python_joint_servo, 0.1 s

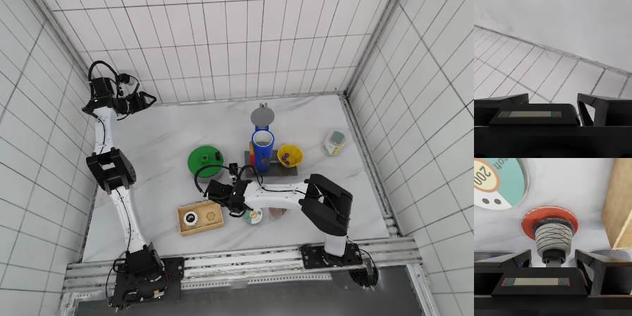R joints 64 108 70 -36 30 60, 244 12 52, 54 0 -84, 0 100 0, 59. L joints 14 150 150 -50 46 0, 629 340 161, 61 -58 -53, 27 79 -55, 66. Camera -121 13 933, 50 -2 -86, -7 -100 -2
right.servo_j([1.122, 1.886, 1.220, -0.634, 0.518, 1.047])
right.gripper.move(0.059)
left.servo_j([0.251, 2.622, 2.617, -0.866, 0.794, -0.007])
left.gripper.move(0.066)

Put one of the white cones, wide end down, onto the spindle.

right.servo_j([1.138, 1.867, 1.234, -0.683, 0.524, 1.062])
